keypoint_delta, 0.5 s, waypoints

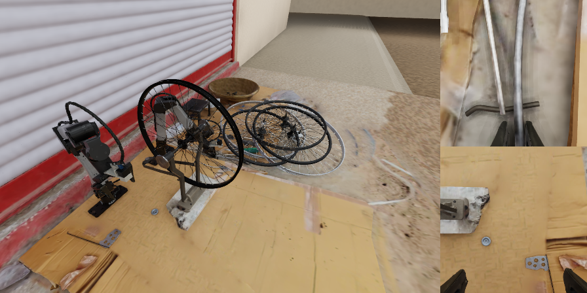R -367 581 494, 41 88 -22, -45 -1 -89, 93. L -42 896 1052, 56 82 -11, -19 0 -98, 18. Camera 887, 0 61 79, 100 0 0

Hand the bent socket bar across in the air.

L501493498503501522495501487
